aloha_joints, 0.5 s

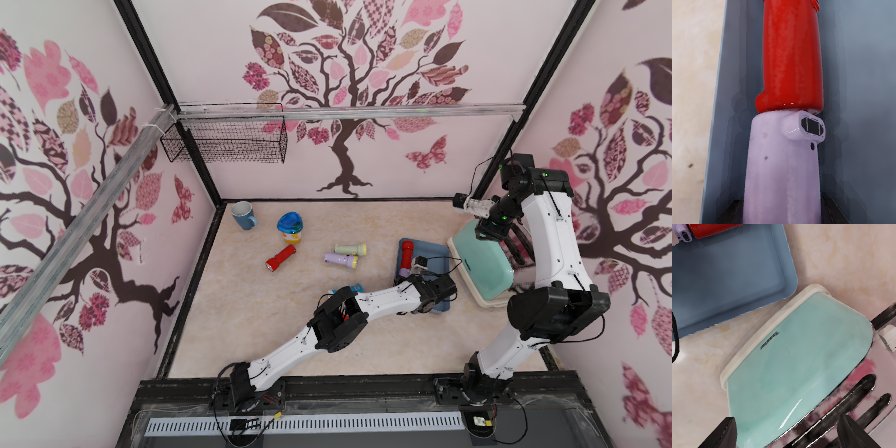R joints -8 99 116 -90 1 -66, 344 -357 290, 29 -5 -95, 80 -54 27, 58. L joints -68 151 130 -52 -40 -40, 313 -173 26, 68 4 -73, -25 -92 -29, 41. Camera -125 66 879, 64 -1 -76, -2 -100 0
[-1.181, 2.639, 2.276, -0.904, -0.698, -0.690, 0.43, -0.136, 1.734, 2.022, -1.564, 0.012, -1.148, 0.62]

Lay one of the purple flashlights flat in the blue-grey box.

[-1.178, 2.651, 2.268, -0.895, -0.688, -0.678, 0.59, -0.136, 1.734, 2.022, -1.564, 0.012, -1.148, 0.62]
